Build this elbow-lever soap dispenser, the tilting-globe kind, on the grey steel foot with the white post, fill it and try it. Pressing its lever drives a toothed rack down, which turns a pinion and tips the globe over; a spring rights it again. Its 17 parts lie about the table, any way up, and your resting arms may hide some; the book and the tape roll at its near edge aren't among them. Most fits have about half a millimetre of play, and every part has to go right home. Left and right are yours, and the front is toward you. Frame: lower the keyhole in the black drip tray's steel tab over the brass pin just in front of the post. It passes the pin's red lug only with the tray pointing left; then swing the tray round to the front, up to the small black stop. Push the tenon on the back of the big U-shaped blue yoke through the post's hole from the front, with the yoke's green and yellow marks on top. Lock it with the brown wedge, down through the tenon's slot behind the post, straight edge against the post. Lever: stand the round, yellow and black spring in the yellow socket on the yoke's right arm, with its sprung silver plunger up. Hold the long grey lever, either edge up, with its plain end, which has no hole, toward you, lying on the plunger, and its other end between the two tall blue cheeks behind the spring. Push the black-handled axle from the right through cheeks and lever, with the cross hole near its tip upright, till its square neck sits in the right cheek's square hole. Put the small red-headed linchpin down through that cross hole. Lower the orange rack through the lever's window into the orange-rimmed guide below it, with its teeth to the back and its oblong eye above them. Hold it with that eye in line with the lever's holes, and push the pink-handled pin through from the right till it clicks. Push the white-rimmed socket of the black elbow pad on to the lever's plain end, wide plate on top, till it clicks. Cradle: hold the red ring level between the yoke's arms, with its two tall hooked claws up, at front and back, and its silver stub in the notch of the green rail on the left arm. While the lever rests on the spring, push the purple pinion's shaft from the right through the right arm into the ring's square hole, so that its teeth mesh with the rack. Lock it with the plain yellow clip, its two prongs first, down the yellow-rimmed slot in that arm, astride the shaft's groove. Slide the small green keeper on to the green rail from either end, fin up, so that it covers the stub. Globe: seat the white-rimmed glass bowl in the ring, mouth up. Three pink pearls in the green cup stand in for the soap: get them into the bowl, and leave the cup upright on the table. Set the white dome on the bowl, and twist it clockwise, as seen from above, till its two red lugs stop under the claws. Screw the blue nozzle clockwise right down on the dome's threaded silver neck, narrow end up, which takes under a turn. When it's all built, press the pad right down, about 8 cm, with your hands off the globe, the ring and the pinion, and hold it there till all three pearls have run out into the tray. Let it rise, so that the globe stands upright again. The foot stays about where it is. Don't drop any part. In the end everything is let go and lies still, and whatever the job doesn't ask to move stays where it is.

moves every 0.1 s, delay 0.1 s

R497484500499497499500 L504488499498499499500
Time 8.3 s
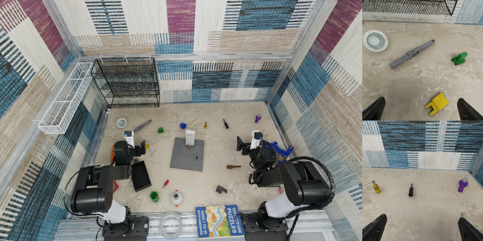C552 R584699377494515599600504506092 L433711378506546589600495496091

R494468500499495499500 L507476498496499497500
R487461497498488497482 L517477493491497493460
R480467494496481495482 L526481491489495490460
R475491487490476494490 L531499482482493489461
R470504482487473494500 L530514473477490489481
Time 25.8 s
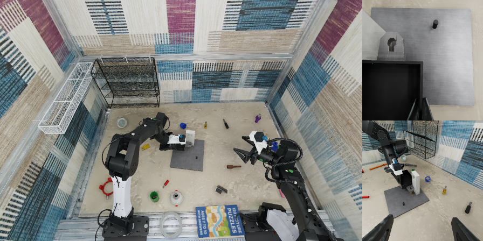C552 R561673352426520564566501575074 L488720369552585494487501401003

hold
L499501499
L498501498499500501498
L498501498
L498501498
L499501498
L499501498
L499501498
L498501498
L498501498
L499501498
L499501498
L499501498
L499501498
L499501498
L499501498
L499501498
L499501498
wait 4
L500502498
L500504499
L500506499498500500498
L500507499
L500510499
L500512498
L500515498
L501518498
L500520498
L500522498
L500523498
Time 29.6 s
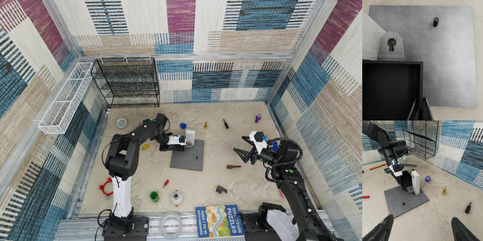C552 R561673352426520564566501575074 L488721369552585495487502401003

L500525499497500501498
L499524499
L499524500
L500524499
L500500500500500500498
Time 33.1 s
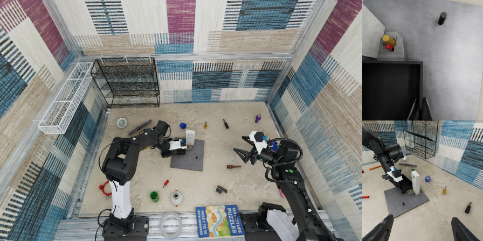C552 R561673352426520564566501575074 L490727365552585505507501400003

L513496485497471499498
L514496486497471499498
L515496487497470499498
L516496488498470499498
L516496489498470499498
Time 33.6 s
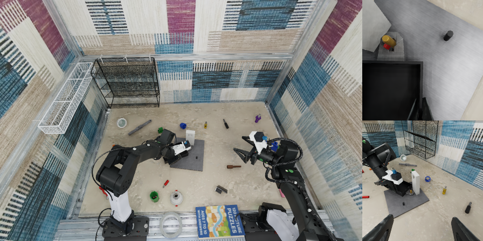C552 R561673352426520564566501575074 L495727359547586521540500409003

L516497489498471498498
L517497490498471498498
L518498491498470498498
L518498493498470498498
L518498494498470497498
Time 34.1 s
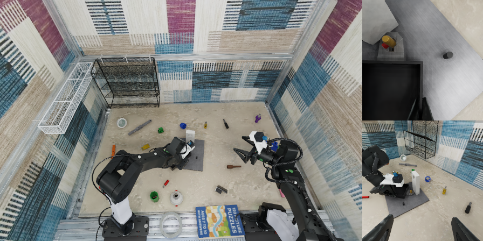C552 R561673352426520564566501575074 L502727356535586537572501430003

L519498496498471497498
L519497497497470497498
L519497499497471497498
L517497500498473497498
L513498500498478498498
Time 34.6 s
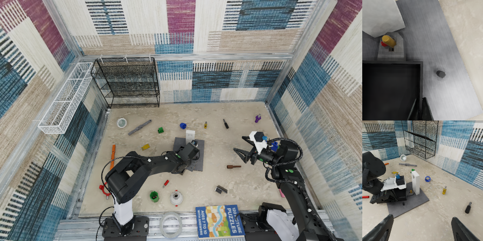C552 R561673352426520564566501575074 L508727355523586546589500455003

L511498501498481498498
L510498501498483498498
L510498500498484498498
L509499501499485498498
L508499501499486498498
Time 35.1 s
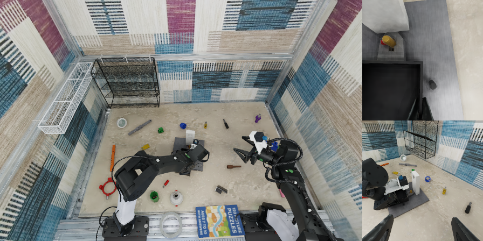C552 R561673352426520564566501575074 L513727356513586549597499475003

L508499501499486498498
L505499500498490499498
L503499499498493499498
L501499498499496499498
L501499498
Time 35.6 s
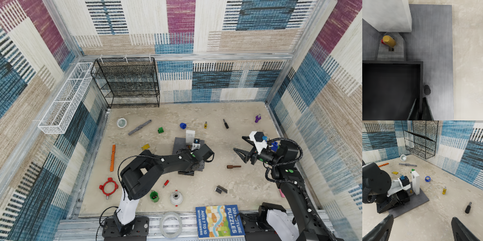C552 R561673352426520564566501575074 L515727356508586550599498486003

hold
hold
hold
hold
hold
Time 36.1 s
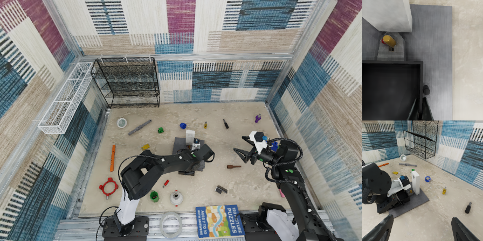C552 R561673352426520564566501575074 L515726356508586550599497488003

hold
hold
L500497499
L500494500
L500494500500500500525
L500495500500500500525
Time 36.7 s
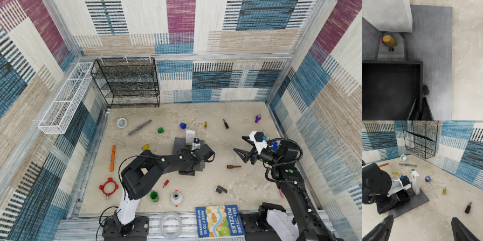C552 R561673352426520564566501575074 L515727356507586550599498489006

L502494501501501499518
L505492505503502497500
L505492506503502497500
L505492506503502497500
L505492506503502498500
L505492506503502497500
L504485501503502497500
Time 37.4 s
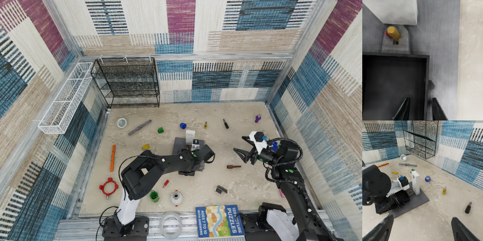C552 R561673352426520564566501575074 L514727355505588548600500490027

L503478496503501497500
L501472491502500498500
L499470486
L498479488
L497487494
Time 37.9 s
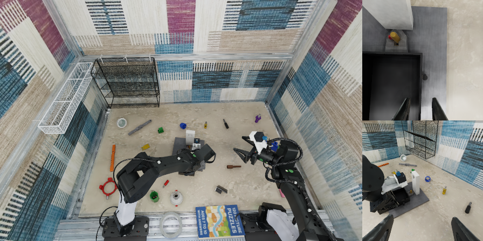C552 R561673352426520564566501575074 L515720352508587549599498488027

L497493499
L498494501
L499493501
L499493502
L500493502
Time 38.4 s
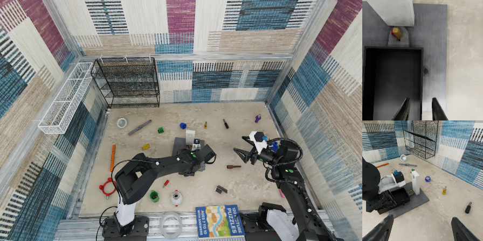C552 R561673352426520564566501575074 L514720351507587548599498488027

L500493502
L501494502
L501495502
L502497501
L501498501
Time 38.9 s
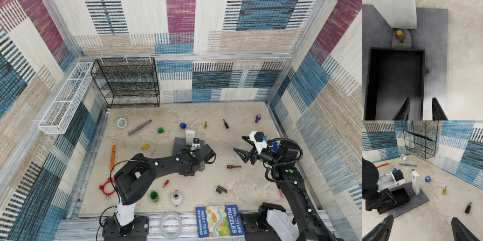C552 R561673352426520564566501575074 L514718351507587550599498490027

hold
hold
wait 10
R505504508494504501500 L499486502500501498500
R510507515488509501500 L496471503500502497500
R510506515489509501500 L497472503500502497500
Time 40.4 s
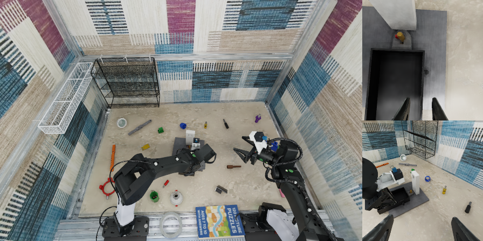C552 R561674353427521565566502575074 L514716351507586550599498489027

R512505515488511502500 L489472506499504493540
R513507514487512502500 L478480510497507491540
R513506515487512502500 L472486510496508491527
R515507517485514502466 L470487508498511488507
R517510517483515502466 L476487505501515486500
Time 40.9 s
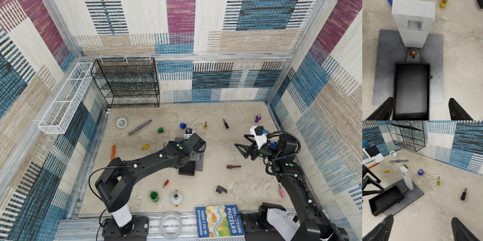C552 R566677359436531570576515563058 L506701357520583552598485487072

R515509515486514502482 L483492502501515488500
R516511514485515502500 L485487503506516487500
R518513514483516502500 L485484503509518485500
R514508512487513502500 L489491501507515488500
R516509512486514501500 L488486501511515488500
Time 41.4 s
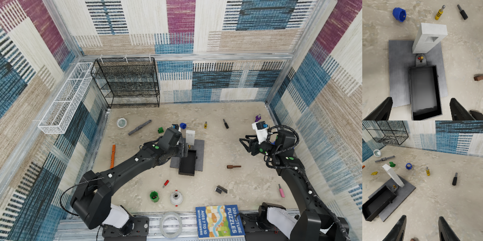C552 R572682365447544573585526546041 L492694359537576554593473475073

R518512512484516501500 L489482500515517488500
R521514514482519501500 L483482495518519488500
R523517513481520501500 L480477496521518489500
R523519510481521500500 L485476494524519490500
R524518509481521499500 L488478491525519492500
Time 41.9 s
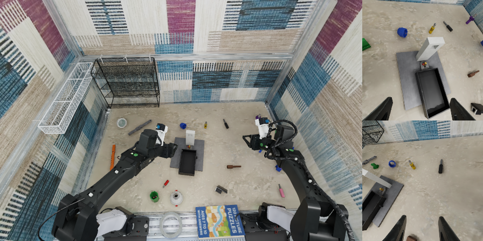C552 R579687369460557572591533524041 L483687358551561561586469460073

R524518508482521498500 L489480488526518494500
R525517506482521498500 L489480487527518496500
R526518504482522497500 L490481485528517497500
R526518503482522497500 L491482484529517499500
R527517501482522496500 L493485481529516501500
